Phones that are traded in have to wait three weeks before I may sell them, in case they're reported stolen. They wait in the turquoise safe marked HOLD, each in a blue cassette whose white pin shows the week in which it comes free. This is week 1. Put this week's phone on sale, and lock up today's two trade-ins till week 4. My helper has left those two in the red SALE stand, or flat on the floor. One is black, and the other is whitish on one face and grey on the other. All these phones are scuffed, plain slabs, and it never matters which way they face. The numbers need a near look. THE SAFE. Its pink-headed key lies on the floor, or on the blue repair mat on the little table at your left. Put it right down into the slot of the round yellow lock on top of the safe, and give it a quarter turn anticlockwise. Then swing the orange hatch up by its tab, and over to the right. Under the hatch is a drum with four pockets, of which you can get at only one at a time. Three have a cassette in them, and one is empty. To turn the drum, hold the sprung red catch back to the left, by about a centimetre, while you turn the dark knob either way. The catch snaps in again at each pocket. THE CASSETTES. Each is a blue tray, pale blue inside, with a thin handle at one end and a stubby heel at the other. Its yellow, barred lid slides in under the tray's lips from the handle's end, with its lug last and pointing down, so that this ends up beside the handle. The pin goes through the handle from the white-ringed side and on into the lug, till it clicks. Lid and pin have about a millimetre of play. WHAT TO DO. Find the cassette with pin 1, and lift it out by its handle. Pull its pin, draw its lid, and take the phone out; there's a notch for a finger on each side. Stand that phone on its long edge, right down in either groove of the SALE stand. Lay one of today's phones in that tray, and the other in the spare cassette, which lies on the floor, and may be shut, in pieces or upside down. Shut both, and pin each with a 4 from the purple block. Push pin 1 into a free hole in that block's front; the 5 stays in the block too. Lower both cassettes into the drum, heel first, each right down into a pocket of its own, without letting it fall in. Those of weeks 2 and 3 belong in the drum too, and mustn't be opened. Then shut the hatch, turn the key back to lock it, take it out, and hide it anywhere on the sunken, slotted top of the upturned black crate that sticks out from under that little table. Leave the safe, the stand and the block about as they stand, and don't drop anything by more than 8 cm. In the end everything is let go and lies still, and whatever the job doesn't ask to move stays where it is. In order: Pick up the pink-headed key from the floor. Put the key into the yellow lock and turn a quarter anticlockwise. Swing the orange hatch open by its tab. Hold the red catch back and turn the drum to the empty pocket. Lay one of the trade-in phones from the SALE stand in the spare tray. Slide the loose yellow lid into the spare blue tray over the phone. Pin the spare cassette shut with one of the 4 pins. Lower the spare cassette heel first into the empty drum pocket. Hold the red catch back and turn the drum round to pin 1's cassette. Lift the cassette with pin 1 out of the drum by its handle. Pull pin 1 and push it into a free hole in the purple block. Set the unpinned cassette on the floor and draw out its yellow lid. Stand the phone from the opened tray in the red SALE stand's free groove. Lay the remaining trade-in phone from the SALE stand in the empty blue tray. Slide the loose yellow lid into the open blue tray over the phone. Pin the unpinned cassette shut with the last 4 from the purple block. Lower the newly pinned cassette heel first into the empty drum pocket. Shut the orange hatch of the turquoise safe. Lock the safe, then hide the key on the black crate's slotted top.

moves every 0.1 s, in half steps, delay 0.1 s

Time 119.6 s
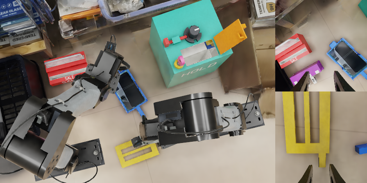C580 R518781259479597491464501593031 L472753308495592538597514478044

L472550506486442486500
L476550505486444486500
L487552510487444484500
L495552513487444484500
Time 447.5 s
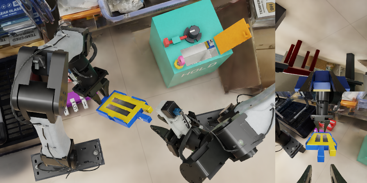C580 R512707266427557539559523577034 L475746284539574444563523574028

R502498512
R501496509
R500496506
R500498504
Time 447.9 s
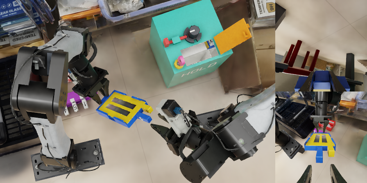C580 R512707267427556539560523577034 L475745284539574445563523574028

R499498502
R499498502
hold
R494504498501506503500
R490508494502508505500
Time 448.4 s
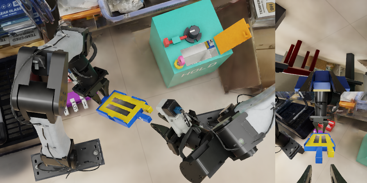C580 R512707267427556540560523577034 L475745284539574445563523574028

R484512496502508505500
R485514500502506505500
R486514507
R487512510
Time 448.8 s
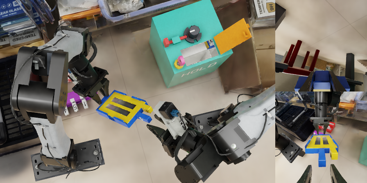C580 R509709266427553543562525574034 L475745284539574445563523574028

R489512511
R491514507503498493500
R491516505503496493500
R490520502501494492500
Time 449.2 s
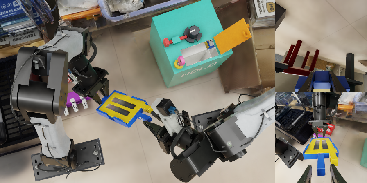C580 R507709269427551546564526573034 L475745284539574445563523574028

R494518500501494492500
R498514495501494492500
R499510493499494493500
R499508493498494495500
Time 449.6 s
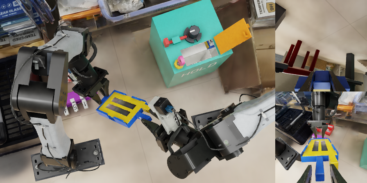C580 R506711270428552546564524573034 L475745284539574445563523574028

R499508493497496497500
R499508491497496497500
R500508494
R500506496
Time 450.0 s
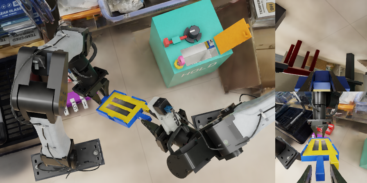C580 R506711270428553545563523574034 L475745284539574445563523574028

R500504496
hold
hold
hold
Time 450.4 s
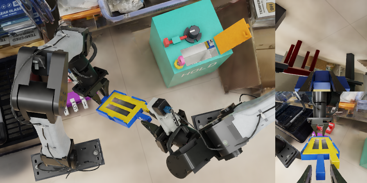C580 R506712269428554544563523574034 L475746284539574445563523574028

R500498500500500500467
R500498500500500500467
R500498500500500500487
R500498500500500500488
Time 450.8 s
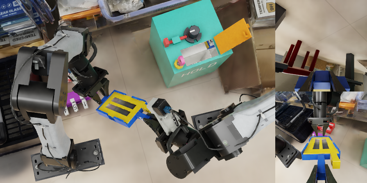C580 R506712269428554544563523574014 L475746284539574445563523575028

R500498500500500500487
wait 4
L500500500500500500520
L500500500500500500520
L500500500500500500517
R496490505501502507490
R497488507503504508490 L498504499
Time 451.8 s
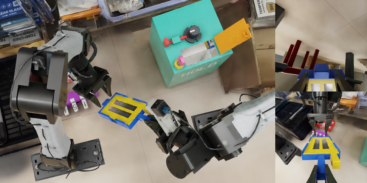C580 R506714268429556542562522575014 L475745284540574445563522575047

R497488507504504506490 L498504499
R497486507504504506490 L498504499
R497488507502504505490 L497504497
R498490504 L497504497
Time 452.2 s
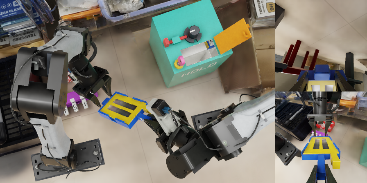C580 R506713269429555543562522575014 L475745285540574445563522575047

R499492502 L497504497
R497494501 L497504497
R497496501 L497502497
R498496499 L499502497
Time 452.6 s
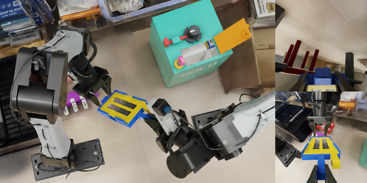C580 R506712269428554544563523575014 L475745285539574445563522575047

L499502497
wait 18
L497494503500502500500
L492488508500504500500
L488480514
